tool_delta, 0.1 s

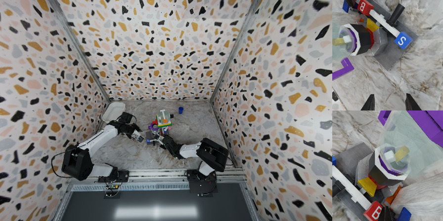R -30 821 395, -46 50 73, 58 -45 67, 0. L -200 769 408, 44 86 24, -57 48 -67, 39. Camera 898, 1 77 64, 100 -1 0

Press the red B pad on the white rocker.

R493499506500500500500 L500500500500500500502
